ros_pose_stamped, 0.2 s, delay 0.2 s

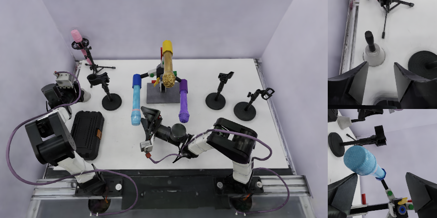R 262 110 192, 41 91 9, 5 -13 99, 88. L 439 454 131, 92 -3 -39, -1 -100 4, 50. Camera -157 12 948, 51 1 -86, -1 -100 -1
right_pose: {position: {x: 0.2620, y: 0.1098, z: 0.1924}, orientation: {x: 0.172, y: 0.650, z: 0.730, w: 0.119}}
right_gripper: {position: 0.0882}
left_pose: {position: {x: 0.4393, y: 0.4541, z: 0.1306}, orientation: {x: 0.834, y: 0.006, z: 0.552, w: 0.020}}
left_gripper: {position: 0.0497}

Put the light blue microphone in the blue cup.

right_gripper: {position: 0.0881}
left_pose: {position: {x: 0.4543, y: 0.4713, z: 0.1342}, orientation: {x: 0.820, y: 0.009, z: 0.573, w: -0.004}}
left_gripper: {position: 0.0496}
